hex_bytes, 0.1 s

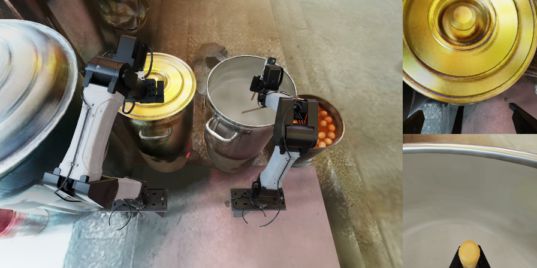R 287 738 658, 10 56 83, 98 10 -18, 14. L -170 544 416, -1 89 46, 100 -1 3, 95. Camera 1050, 2 89 46, 100 -2 0

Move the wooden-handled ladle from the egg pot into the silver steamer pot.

7FD800807800800800FFF800800800800800800000
